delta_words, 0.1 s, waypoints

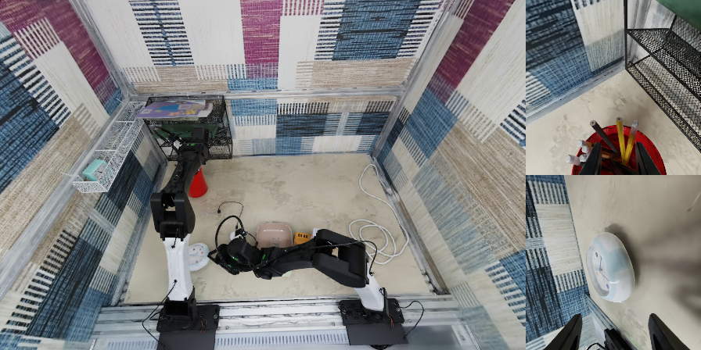R -189 819 290, -82 52 23, 50 85 -14, 58. L -358 684 665, -66 61 43, 54 -1 84, 30. Camera 883, -2 76 65, 100 2 0

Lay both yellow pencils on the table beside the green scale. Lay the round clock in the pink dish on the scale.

R left 18 down 7 away 3 tipaway 1 tipleft 3 open 1 L right 7 down 3 away 5 cw 1 tipleft 1 close 1
